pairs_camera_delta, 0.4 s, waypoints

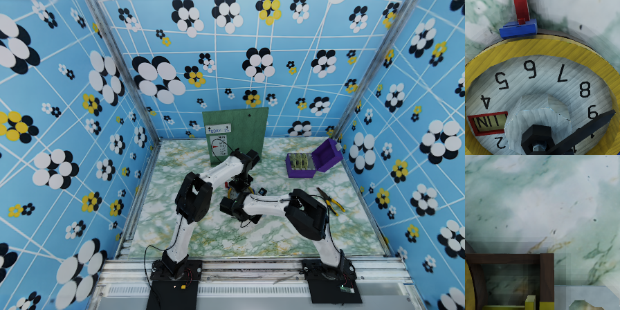R 113 262 909, 40 16 90, 76 49 -42, 15. L 41 173 919, 3 63 77, 74 -53 41, 16. Camera 893, -2 -64 -77

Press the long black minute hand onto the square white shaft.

R: position x=+0 y=+3 z=-1 rotation rx=-0.6 ry=+0.1 rz=+1.0 grip=-15 | L: position x=+0 y=+7 z=+8 rotation rx=+0.0 ry=+0.1 rz=+0.1 grip=-16
